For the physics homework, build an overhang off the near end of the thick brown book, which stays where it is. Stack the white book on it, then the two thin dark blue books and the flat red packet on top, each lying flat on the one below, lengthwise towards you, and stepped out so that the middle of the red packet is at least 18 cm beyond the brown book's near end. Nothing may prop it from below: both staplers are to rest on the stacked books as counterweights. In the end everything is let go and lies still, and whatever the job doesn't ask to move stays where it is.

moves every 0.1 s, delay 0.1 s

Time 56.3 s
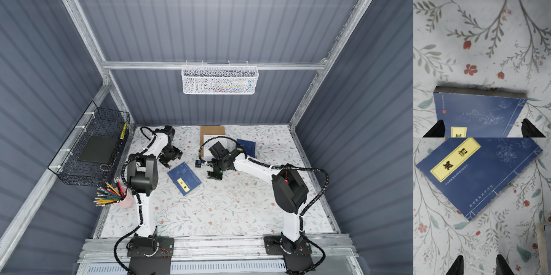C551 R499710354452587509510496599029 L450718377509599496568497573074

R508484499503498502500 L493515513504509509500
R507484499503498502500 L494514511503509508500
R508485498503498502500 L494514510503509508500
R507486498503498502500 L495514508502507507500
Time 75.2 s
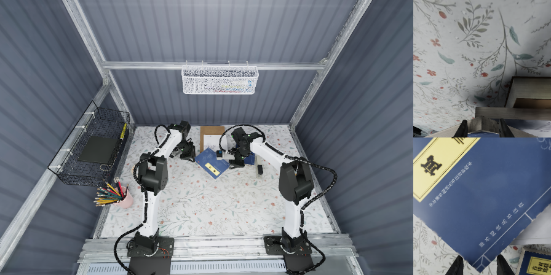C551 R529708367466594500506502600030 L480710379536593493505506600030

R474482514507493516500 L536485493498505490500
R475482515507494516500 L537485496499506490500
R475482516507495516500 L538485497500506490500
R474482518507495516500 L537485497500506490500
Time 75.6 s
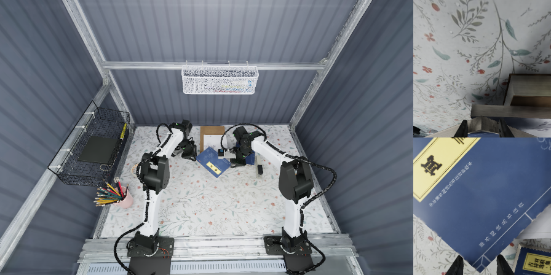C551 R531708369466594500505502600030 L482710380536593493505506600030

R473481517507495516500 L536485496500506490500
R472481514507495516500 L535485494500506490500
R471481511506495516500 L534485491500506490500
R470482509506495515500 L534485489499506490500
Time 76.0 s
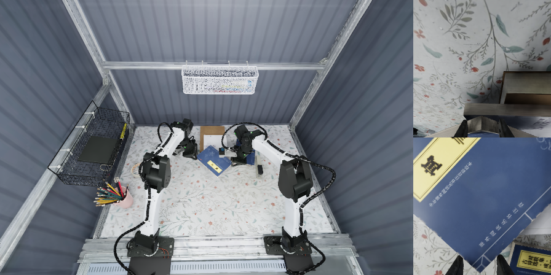C551 R532708371466594501505501600030 L483710382536593494505505600030

R470482509506495516500 L533485489499506490500
R470482510506495516500 L533485489499506490500
R470482510506495516500 L533485489500506490500
R470482510506495515500 L533485489500506490500
R470482510506495515500 L534486489500506490500
R468484511508497516500 L533487490500508490500
R467487513509500517500 L533489491500510489500
R466492513510500517500 L534495494501511489500
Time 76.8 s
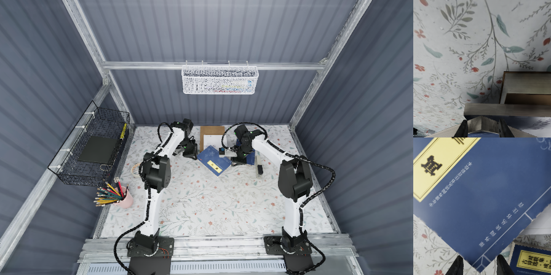C551 R532708371466594501505501600030 L483710382536593493505505600030

R466494513510500517500 L535499497503511488500
R466491512510499516500 L535499495502510488500
R467489511509497516500 L534498493501508488500
R468487510508497515500 L534497491500508488500
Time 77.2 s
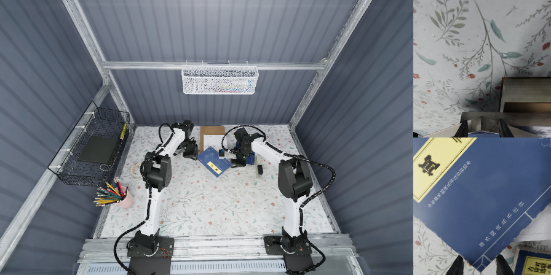C551 R532713371465594502508501600029 L483713383536593493507504600029

R468487509508496515500 L534496489499508489500
R475490506506497511500 L526497492500506491500
R482494503504498508500 L519498494500505494500
R490496500502499505500 L511497497501503497500
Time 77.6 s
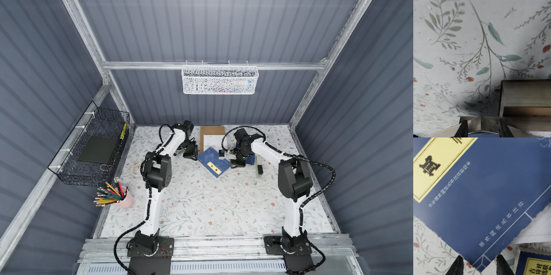C551 R532714371465594502509501600029 L483715384536593494508504600029

R497499496500500502500 L503496500502502500500
R502497494500500500514 L497492502502501501514
R507495493499500498511 L491488504503500502511
R508492492499500499517 L491485504503500502517
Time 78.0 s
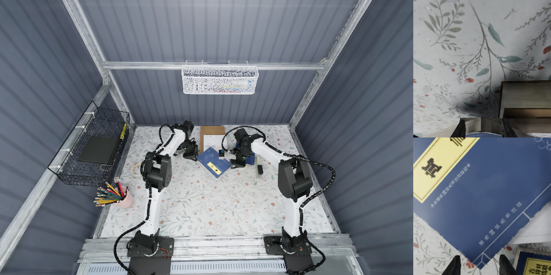C551 R532714371465594502509501600038 L482715383535593493508504600038

R508488493499500499511 L493482504504500501511
R507480494500500499506 L494474505504501500507
R505471495 L495467505504501500500
R504473499502498501500 L497464499507504503460
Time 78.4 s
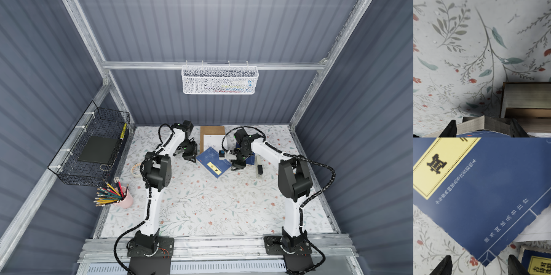C551 R533713370466594500509503600051 L481713383534594493508505600051

R505480501503496502500 L498468490508506507460
R505487498502496502500 L498478481509511511466
R504489497502497502500 L500477480512514513487
R503489497501498502500 L502480483515517514500
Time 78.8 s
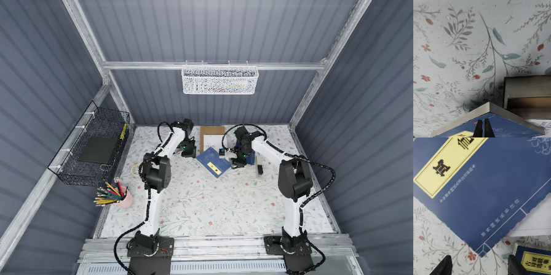C551 R533710371466594501507502600051 L480710380528596494513503599001

R503489497 L501485489517517514500
R503489497 L499493494517516513500
R502489497 L497496499516513511500
R501489498 L497495504515511508500
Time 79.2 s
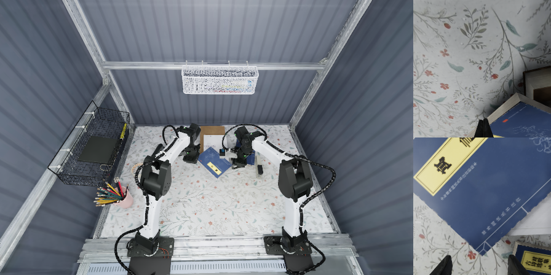C551 R533710371466594500506502600051 L482710373515599498529498596000

R500490498 L498490507513508505500
R500493498 L499488509512506503500
R500498499 L500487509511504502500
L501489506509504502500
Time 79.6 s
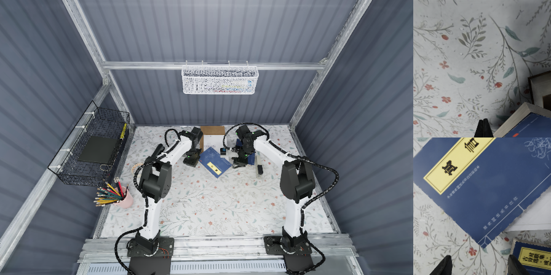C551 R533707370465594501505501600051 L481714372509600502535495594000

L501490505509504502500
L502489505508504501500
L501487505508503501500
L501483507508503500500
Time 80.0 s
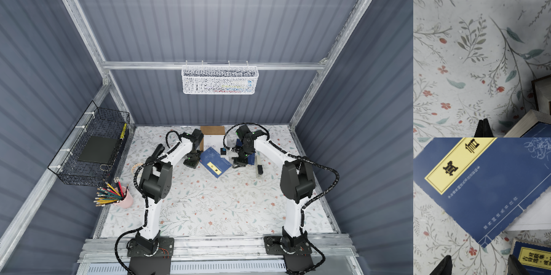C551 R533707370464593501505501600051 L481716371508600503537495593000

L501482506508502500500
L501482506507502500500
L501482505507502500500
L501484504506502500500
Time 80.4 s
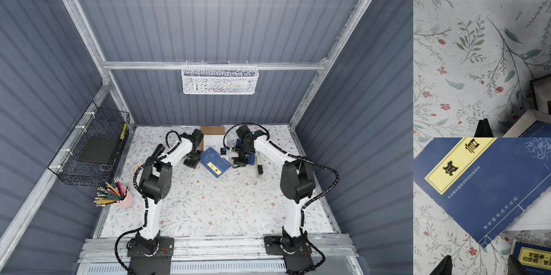C551 R533707370464593501505501600051 L481715372507600505537493592000

L501489503504502500500
L500497502
L500502501
L500503501
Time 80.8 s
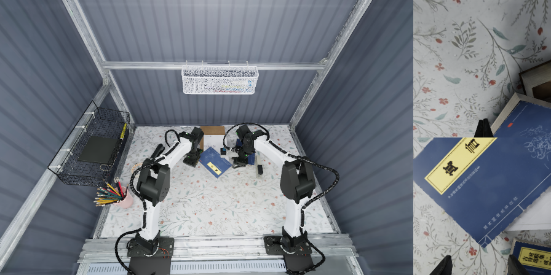C551 R533707370464593501505501600051 L481711373508599509539488591000

L500503501
L500503501
L500503501
L500503501
L500502501
L500502500
L500502501
L500502501
L500502501
L500502500
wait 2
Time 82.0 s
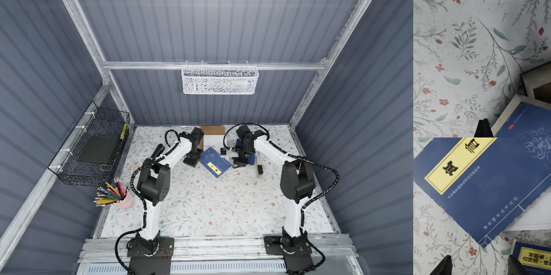C551 R533707370464593501505501600051 L481712373508599509539489591000

hold
R502509501 L502503502
R503516502500499500500 L502506504
R504520502500498500500 L503507505
R503518504 L503506505
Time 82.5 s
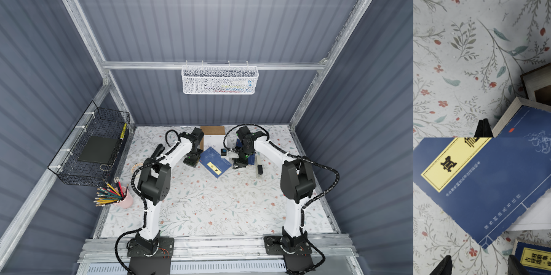C551 R534710370465594501505501600051 L481713373507599508539489591000

R501515504 L503502505
R499513503 L502502504
R498511502 L502503503
R498512502 L501505501
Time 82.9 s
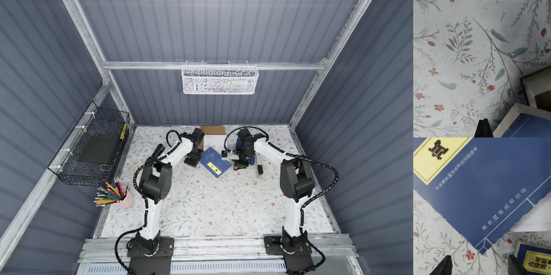C551 R535714371465594501504501600051 L482715374507599509539489591000

R498511501 L501506500
R498511501 L500508499
R499510500 L499509497
R499508500 L499509496
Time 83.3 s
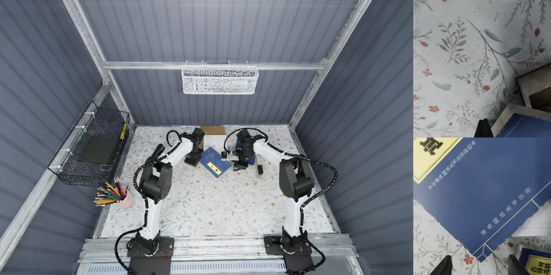C551 R535716371465594501504500600051 L482715376508599511539487591000

R499506500 L498508495
R498504500 L498508494
R499504500 L498508494
R499504500 L498508493
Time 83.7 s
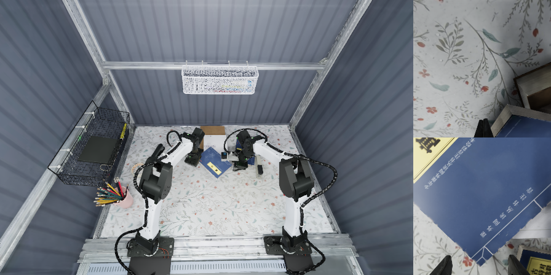C551 R535717371465593502504500600051 L482715376508599511539487591000

R499504500 L498506495
R499503499 L499503497
hold
hold
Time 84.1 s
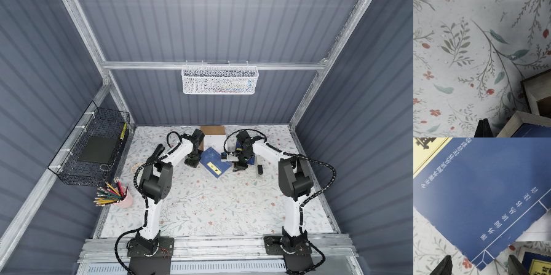C551 R535718371465594501504501600051 L482717375508599509539489591000

hold
hold
hold
R496498500500499500484 L503499502
R494497500500499500484 L506499505
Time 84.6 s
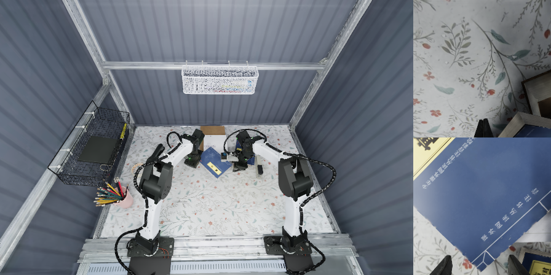C551 R535718371465593501503501600048 L482717374508599509539489591000

R492496499500500500484 L508499507
R492496499500502500492 L509496510502500499500
R491491495500507500495 L509493511
R490488491500512500500 L508491513
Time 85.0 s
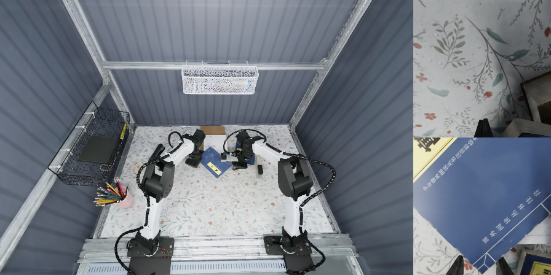C551 R534718370465594500504501600029 L483719376507599508540489591000

R491488488501517500500 L507492514
R492486486502520500500 L506494513
R490485488504522500500 L506494513
R489485492505524501500 L506494513
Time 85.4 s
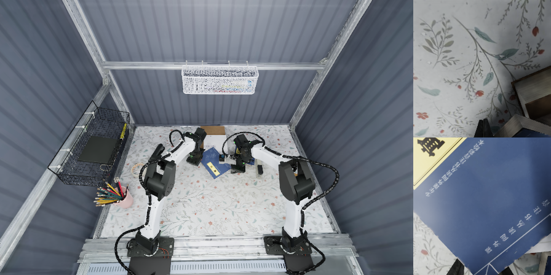C551 R532719365466594501517505598028 L484718378508599509540489591000

R488486495505525501500 L506494513
R488486497506525501500 L506495512
R487486498506525501500 L506495511
R486486498506525501500 L506495511
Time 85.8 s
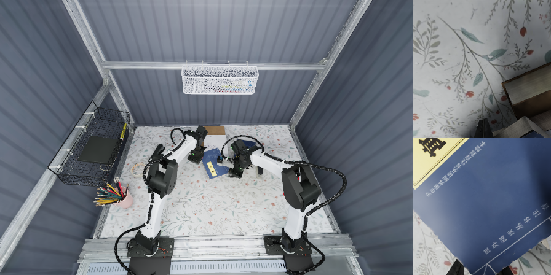C551 R529719359468594507537505593028 L486718382508599509540488591000

R485486499506526501500 L506495510
R485485501506525501500 L506495509
R489485504507520502500 L505495506
R491488506507517502500 L505495505
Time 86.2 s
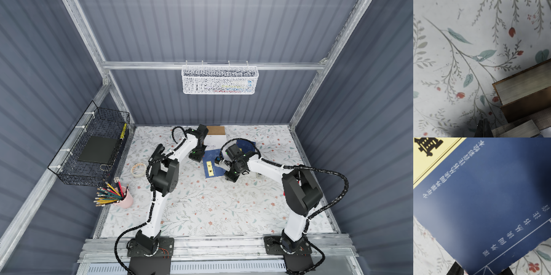C551 R525719356472595513554504584028 L487718385507599510540488591000

R493490507507515502500 L504495504
R493492506507514502500 L504495505500499499500
R492492505506512502500 L504495504
R492493505506511502500 L505495504
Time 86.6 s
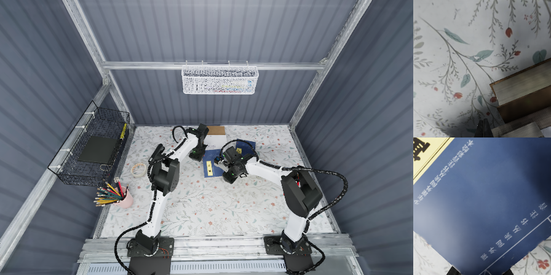C551 R524720355475595517564503576028 L487718385507599510540488591000

R492490505506511502500 L504495504
R493490505506510501500 L503495504
R494490506506508501500 L503496503
R495489507506506502500 L503496502
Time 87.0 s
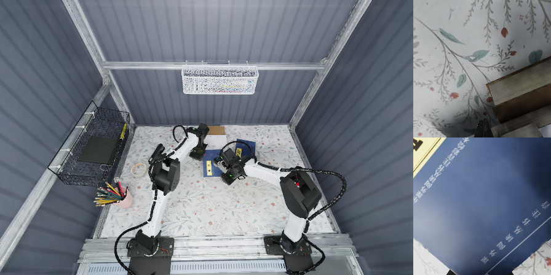C551 R523721354477595519570503571028 L488718386507599510540488591000

R496489507506504502500 L503495502
R496489507506503502500 L503495502
R497490507506503502500 L503495502
R497490507506502502500 L503496502
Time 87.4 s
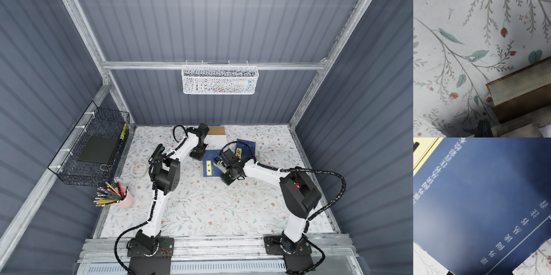C551 R522721354477595520572502569028 L488718387507599510539488591000

R497490506505501502500 L502497501
R498492505503501501500
R499495503
R499497502
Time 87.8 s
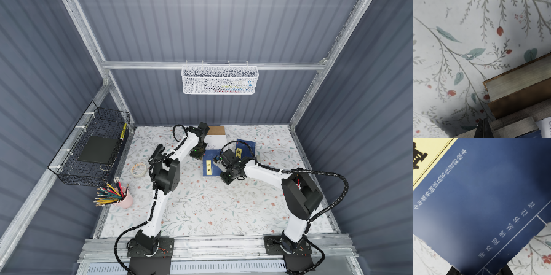C551 R522719355477594524573501568028 L488717387508599510539487591000

R499498502
R499498502
R499498502
R499498502
R499498502
R499498502
R499498502
R499498502
R499498502
R499499501
hold
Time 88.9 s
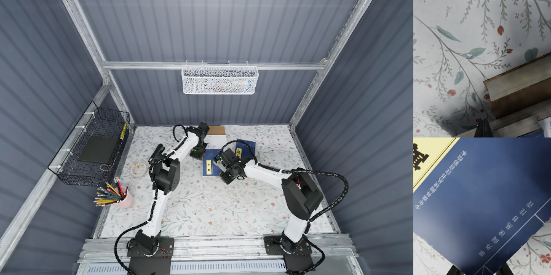C551 R522718355477594525573500568028 L488717387508599510539487591000

hold
hold
R502499497500499501512 L495499500
R504497495500499501512 L491498500499500501500
R506490493500500500513 L488493500
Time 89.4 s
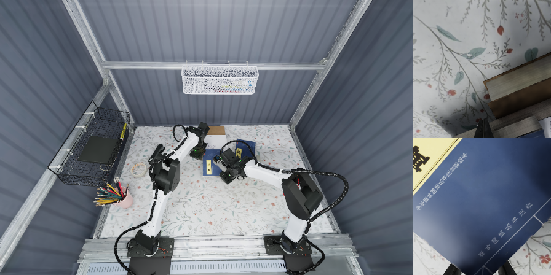C551 R521718356476594526573500568036 L488717387508599510539487591000

R509485490499500499507 L488486500
R510478489497499498500 L489477501
R510471489496499497500 L490470502
R516480494499504498524 L481478502504507504540
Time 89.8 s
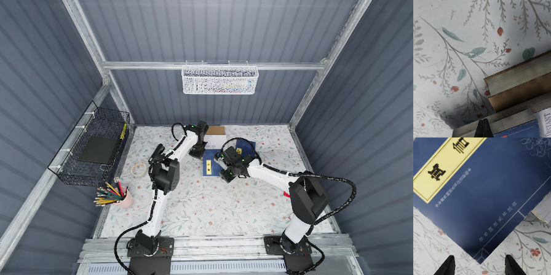C551 R521710356474592529573500568045 L487713387509599510539488591000

R524494495501509499524 L472490502507513508540
R534509496502513498513 L459498502509518511540
R540519500503516498500 L452490509515521512540
R541519506506517499500 L450479518521523511540
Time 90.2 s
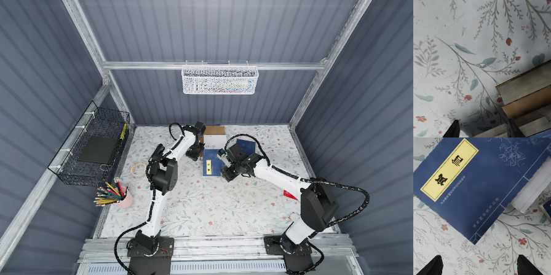C551 R526703356473590535578499563069 L481715384504600507550492586055

R539515510508517501500 L449475522523524511521
R538510513509517502500 L450477524523524512505
R537509515510517502500 L450482524522525512500
R537510514510517502500 L450484522522525513500
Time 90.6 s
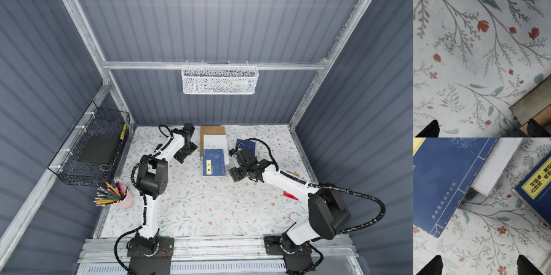C551 R537706359478586546587496549069 L467714387501598520568485572085

R537511513510517502500 L450484522522525513500
R538511512510517502500 L450480523523525514500
R538510513510517502500 L451478525524525514500
R538509513511517502500 L451477525524525514500
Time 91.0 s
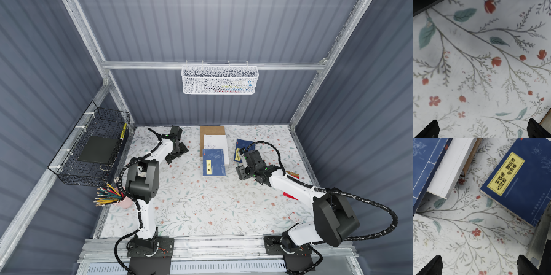C551 R548707363484580557594495533069 L452716389499595531583484553085

R538509513511517503500 L452477524524525514500
R537509513511517503500 L454477524524526513500
R536508513511517503500 L457476523524526513500
R526506509508513502500 L471475521521521510500
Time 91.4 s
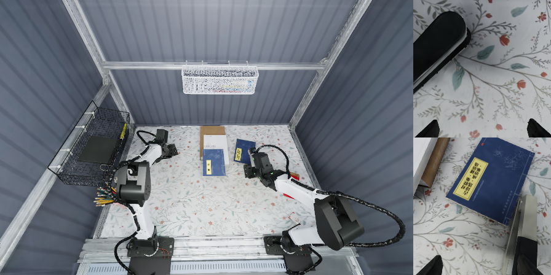C551 R559709368492573567599495516069 L437718391499590543594486532085

R523505507508512502500 L475474521520519510500
R522506506507511501500 L477473519520518509500
R524508505506511501500 L477474517519517509500
R521509502504509500500 L480474514517513507500
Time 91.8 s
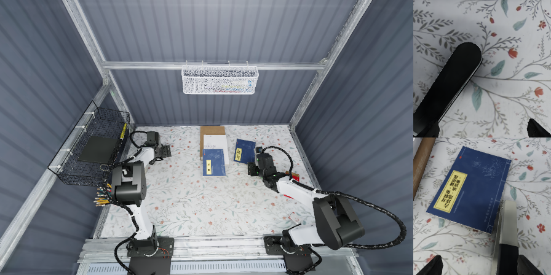C551 R565708371498567574600497505069 L429718394502585552598489514085

R518509501504508500500 L482473514516511507500
R516511500503507500500 L486474513516511507500
R515512499502507500500 L486476511515510507500
R515512499501507500500 L485477510514509506500
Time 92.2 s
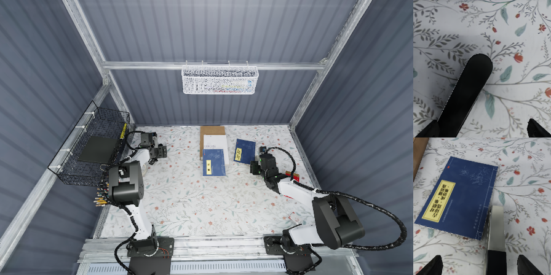C551 R569707373502563578600499499069 L425718396505582557600492503085

R514514498501506500500 L485476510514508506500
R513516497500506499500 L488476510513506505500
R513517496500506499500 L489478509513507506500
R513517496500507499500 L489479509513508506500
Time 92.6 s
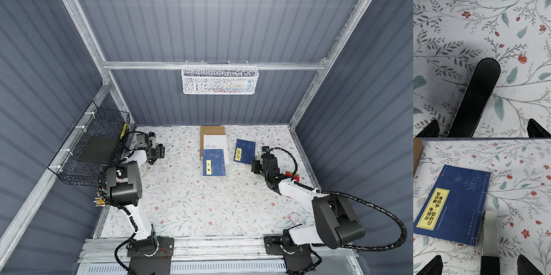C551 R571706374504560580600500495069 L422717397507580560600494496085

R512517496499506499500 L490479508513507506500
R511518495498505499500 L491480507511504505500
R509517494497504499500 L494480507510503504500
R508517494497503499500 L495480507510502503500
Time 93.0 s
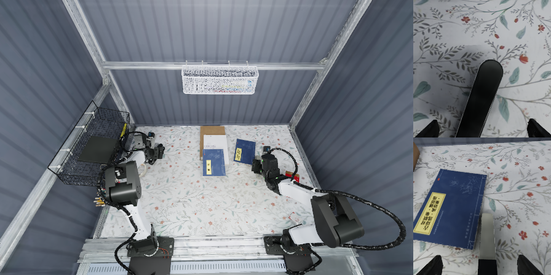C551 R572706375506558581600502492069 L420717397509578562600496491085

R507518493497503498500 L494480507510501503500
R508518493497503498500 L494480507509501503500
R506516494497502498500 L494481506508500503500
R504508497 L496481506508500502500
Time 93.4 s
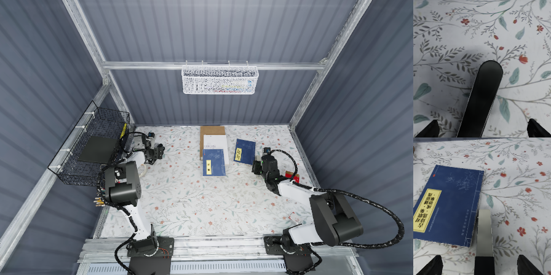C551 R573709373508560580599500490069 L420716397509576564599497490085

R502501500 L498486505506500502500
L499495502
hold
L500504499
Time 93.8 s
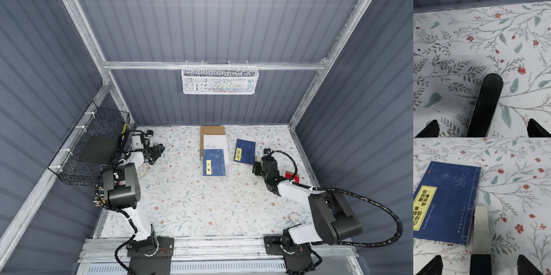C551 R574710373509560580599500489069 L419711399507572569599500489085

L500504499
L500504499
L500504499
L500504499
L500503499
L500503499
L500503499
L500503499
L500503499
L500503499
L500503499
L500503499
L500503499
R500507502 L498509500
R501513504499501500500 L496515502
R501525505 L496527502
R500531505 L496535503
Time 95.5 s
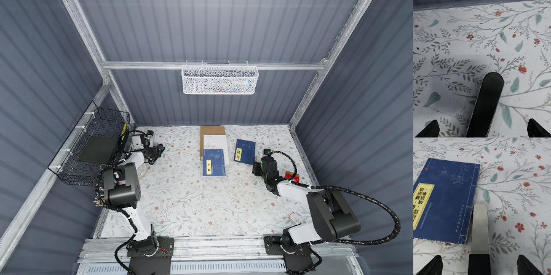C551 R575713373510561579599499488070 L419713399508572569599500489085

R499528504 L496534503
R498521506504500501500 L496526505
R497508509506500502500 L496514507504500501500
R497502510506500502500 L496506508505500501500
